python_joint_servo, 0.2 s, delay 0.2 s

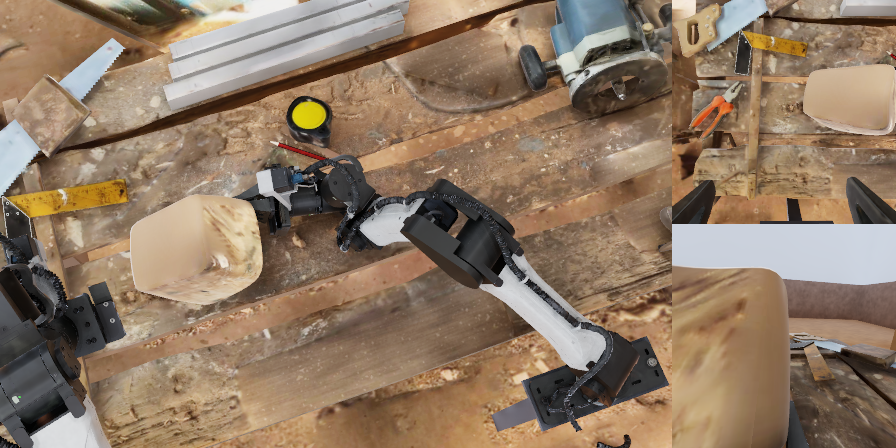R joints 35 155 91 78 -45 7, 427 139 89, 14 97 18, 99 -16 6, 3. L joints 14 77 99 -83 7 11, 280 358 312, 49 0 -87, 1 -100 1, 94. Camera -12 115 1299, 28 -10 -95, -33 -94 0
right.servo_j([0.616, 2.701, 1.596, 1.369, -0.790, 0.126])
right.gripper.move(0.003)
left.servo_j([0.241, 1.352, 1.734, -1.454, 0.116, 0.194])
left.gripper.move(0.094)

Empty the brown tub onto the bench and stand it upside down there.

right.servo_j([0.610, 2.670, 1.565, 1.313, -0.804, 0.124])
right.gripper.move(0.056)
